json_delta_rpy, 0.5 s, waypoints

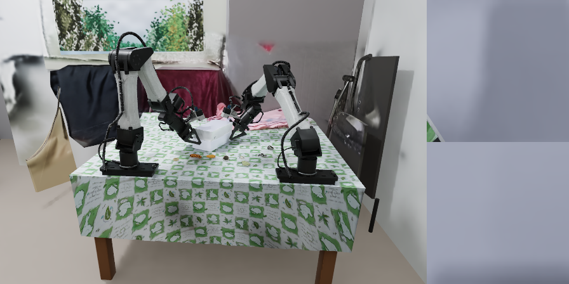R 396 -36 25, -23 67 -70, 95 32 -1, 74. L 282 108 38, 27 -68 -68, -92 -38 1, 73. Camera -919 -71 440, 94 8 -32, 9 -100 0

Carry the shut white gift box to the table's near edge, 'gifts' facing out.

{"right": {"position": {"x": 2.3, "y": 0.4, "z": 1.3}, "rotation": {"roll": 1.0, "pitch": 0.1, "yaw": -0.5}, "grip": 0.79}, "left": {"position": {"x": -4.7, "y": 2.9, "z": -8.7}, "rotation": {"roll": 0.9, "pitch": 0.7, "yaw": 0.9}}}
